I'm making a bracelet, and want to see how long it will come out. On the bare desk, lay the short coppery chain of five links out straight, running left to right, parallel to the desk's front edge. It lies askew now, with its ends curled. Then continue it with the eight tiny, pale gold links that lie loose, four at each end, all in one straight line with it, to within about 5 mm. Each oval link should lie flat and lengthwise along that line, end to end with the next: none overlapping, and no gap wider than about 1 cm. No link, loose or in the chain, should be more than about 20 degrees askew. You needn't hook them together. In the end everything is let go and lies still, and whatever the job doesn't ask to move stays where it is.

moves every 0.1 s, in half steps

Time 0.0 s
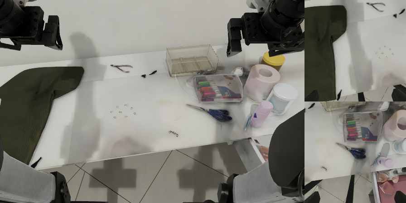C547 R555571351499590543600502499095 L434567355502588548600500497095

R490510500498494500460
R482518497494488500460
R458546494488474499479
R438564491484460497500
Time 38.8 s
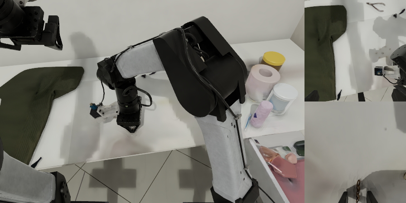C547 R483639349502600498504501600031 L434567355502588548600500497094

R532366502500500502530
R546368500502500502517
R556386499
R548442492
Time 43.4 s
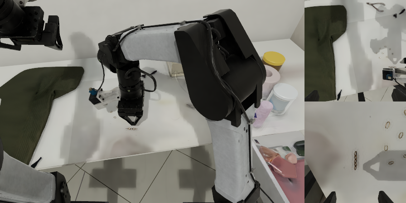C547 R486624350500600500505500600054 L434567355502588548600500497094

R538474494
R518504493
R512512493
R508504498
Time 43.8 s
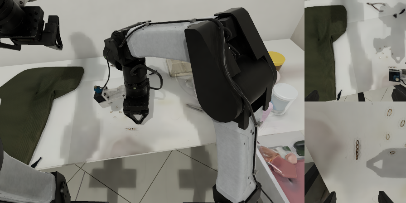C547 R489624349501600499505501600054 L434567355502588548600500497094

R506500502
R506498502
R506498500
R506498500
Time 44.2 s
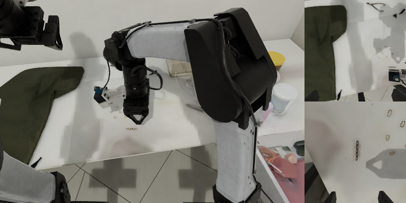C547 R489624349501600499504501600054 L434567355502588548600500497094

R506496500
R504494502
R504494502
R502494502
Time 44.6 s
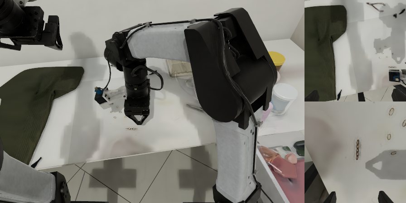C547 R489624349501600499503501600054 L434567355502588548600500497094

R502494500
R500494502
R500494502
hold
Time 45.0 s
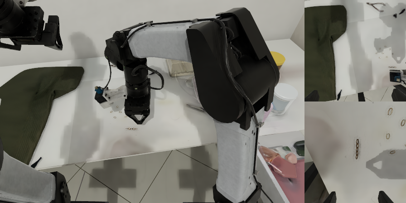C547 R490624349501600499503501600054 L434567355502588548600500497094

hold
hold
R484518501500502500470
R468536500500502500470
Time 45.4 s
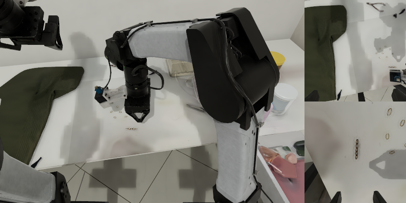C547 R489624349500600500503500600033 L434567355502588548600500497094

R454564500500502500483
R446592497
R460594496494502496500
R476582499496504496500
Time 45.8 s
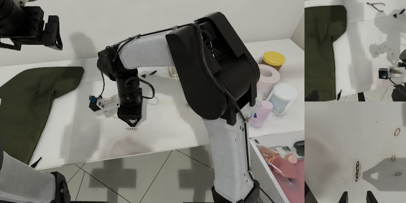C547 R483633349500600500503500600025 L434567355502588548600500497094

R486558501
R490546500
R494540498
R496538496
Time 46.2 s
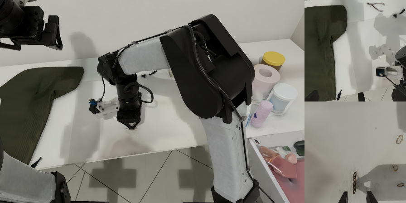C547 R482637350499600501504499600025 L434567355502588548600500497094

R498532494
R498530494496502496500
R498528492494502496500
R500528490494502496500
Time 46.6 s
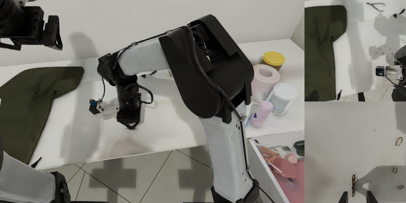C547 R482638351499600501504499600025 L434567355502588548600500497094

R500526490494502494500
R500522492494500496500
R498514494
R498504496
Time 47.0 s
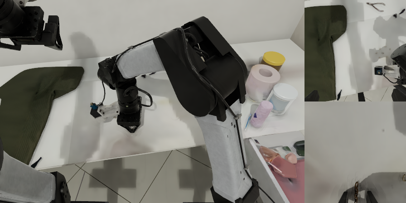C547 R483641350501600499504501600025 L434567355502588548600500497094

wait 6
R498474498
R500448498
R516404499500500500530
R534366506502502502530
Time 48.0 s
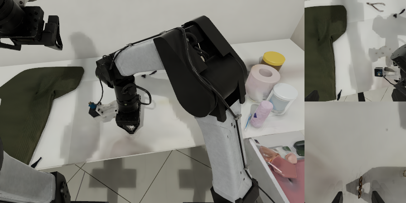C547 R482636348502600497504503600045 L434567355502588548600500497094

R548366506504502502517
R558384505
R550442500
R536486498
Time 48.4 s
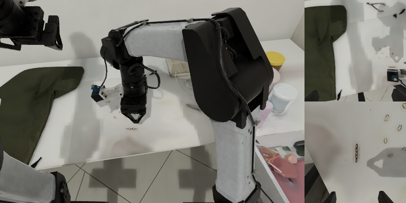C547 R487623349501600499505501600054 L434567355502588548600500497094

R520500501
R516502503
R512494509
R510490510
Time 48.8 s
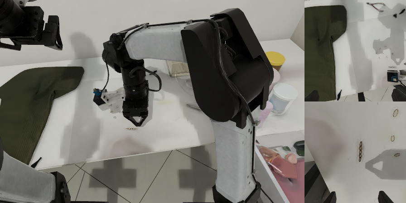C547 R489625348502600497504503600054 L434567355502588548600500497094

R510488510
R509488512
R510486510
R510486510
